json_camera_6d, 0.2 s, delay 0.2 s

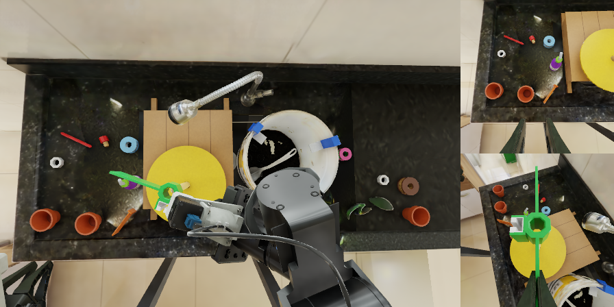R -42 86 363, -70 -17 69, 34 -93 11, 4. L -344 207 394, -6 -50 87, 100 0 7, 25. Camera 692, 6 -8 -99
{"right": {"position": [-0.042, 0.086, 0.363], "rotation": [-0.624, -0.312, -0.716, 0.337, -0.935, 0.113], "gripper": 0.004}, "left": {"position": [-0.344, 0.207, 0.394], "rotation": [0.037, -0.867, -0.496, 0.998, 0.003, 0.069], "gripper": 0.025}}

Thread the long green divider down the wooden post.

{"right": {"position": [-0.043, 0.087, 0.379], "rotation": [-0.623, -0.309, -0.718, 0.338, -0.935, 0.109], "gripper": 0.000}, "left": {"position": [-0.343, 0.207, 0.394], "rotation": [0.038, -0.867, -0.498, 0.998, 0.005, 0.069], "gripper": 0.025}}
